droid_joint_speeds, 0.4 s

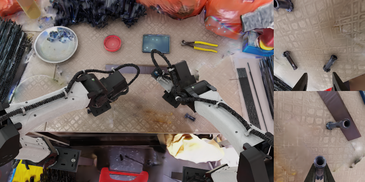R joints 33 92 59 -34 3 -29, 309 -116 73, 36 16 -92, 83 -51 23, 13. L joints -43 90 59 -61 -17 8, 223 165 74, 19 23 -95, -75 -59 -29, 42. Camera 8 -14 853, 34 4 -94, 14 -99 1

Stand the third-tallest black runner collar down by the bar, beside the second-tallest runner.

[0.17, 0.08, -0.19, 0.71, 0.08, 0.40, 1.00, 0.07, 0.25, 0.17, -0.23, 0.09, 0.44, 0.55]
